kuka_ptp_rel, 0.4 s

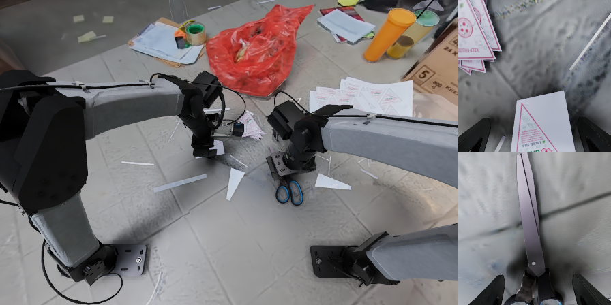R joints 31 98 55 -48 0 16, 234 -167 19, -1 0 -100, 26 -97 0, 70. L joints -33 121 83 -45 13 58, 328 49 14, -1 -26 -97, -100 5 0, 92. Camera 51 -6 552, 42 1 -91, 0 -100 -1

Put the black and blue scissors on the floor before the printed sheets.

R: PTP_REL {A1 0.21, A2 0.09, A3 -0.09, A4 0.19, A5 -0.11, A6 -0.19}
R: GRIP(59.7)
L: PTP_REL {A1 -0.04, A2 0.06, A3 0.10, A4 -0.03, A5 -0.01, A6 0.01}
L: GRIP(81.8)
